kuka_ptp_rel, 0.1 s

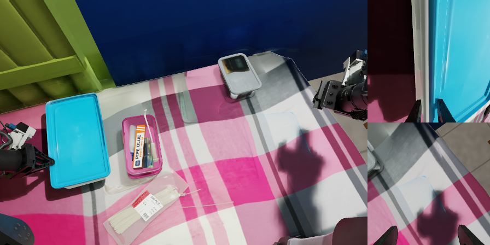R joints -35 97 97 -66 0 0, 327 -457 217, 34 -23 -91, -57 -82 -1, 70. L joints 23 142 131 -91 28 25, 428 328 73, 1 -51 -86, 1 -86 51, 20. Camera 151 -6 757, 39 -12 -91, -28 -96 0

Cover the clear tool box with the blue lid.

R: GRIP(69.6)
L: PTP_REL {A1 0.57, A2 -1.02, A3 1.57, A4 -1.35, A5 -0.21, A6 0.84}
L: GRIP(22.9)
